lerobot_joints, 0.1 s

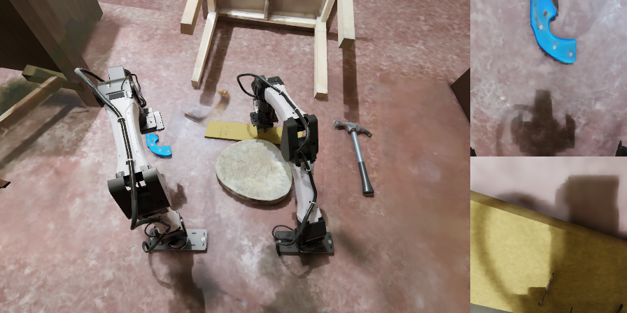R joints 17 140 127 -80 0 3, 441 -82 48, -5 -1 -100, 24 -97 -1, 21. L joints 20 89 97 -85 0 0, 287 325 243, 21 9 -97, 34 -94 -1, 90. Camera -162 40 915, 48 -1 -88, 2 -100 2
{"right_j1.pos": 17.1, "right_j2.pos": 140.3, "right_j3.pos": 126.5, "right_j4.pos": -79.7, "right_j5.pos": 0.2, "right_j6.pos": 3.2, "right_grip.pos": 23, "left_j1.pos": 19.7, "left_j2.pos": 89.3, "left_j3.pos": 97.2, "left_j4.pos": -85.0, "left_j5.pos": 0.0, "left_j6.pos": 0.1, "left_grip.pos": 98}

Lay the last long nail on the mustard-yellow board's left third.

{"right_j1.pos": 18.2, "right_j2.pos": 136.5, "right_j3.pos": 128.8, "right_j4.pos": -83.9, "right_j5.pos": 0.9, "right_j6.pos": -12.0, "right_grip.pos": 23, "left_j1.pos": 19.7, "left_j2.pos": 89.3, "left_j3.pos": 97.2, "left_j4.pos": -85.0, "left_j5.pos": 0.0, "left_j6.pos": 0.1, "left_grip.pos": 100}
